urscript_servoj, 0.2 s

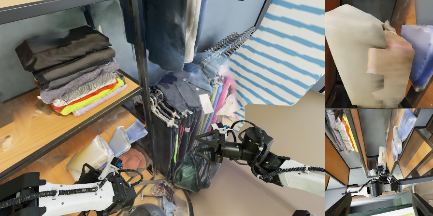R joints 35 80 35 32 -38 85, 260 -89 213, 27 95 -17, -9 -15 -98, 90. L joints -63 95 40 -75 -74 -59, 214 333 130, 78 59 -21, 2 -35 -94, 40. Camera -4 51 727, 66 -1 -75, -2 -100 0
servoj([0.6120, 1.3948, 0.6134, 0.5633, -0.6620, 1.4823]) # right
rq_move(12) # right
servoj([-1.1053, 1.6658, 0.6959, -1.3125, -1.2932, -1.0280]) # left
rq_move(147) # left

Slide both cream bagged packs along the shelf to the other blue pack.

servoj([0.6125, 1.4070, 0.6143, 0.5973, -0.6281, 1.4772]) # right
rq_move(9) # right
servoj([-1.0355, 1.8067, 0.5908, -1.4026, -1.2707, -1.3221]) # left
rq_move(254) # left
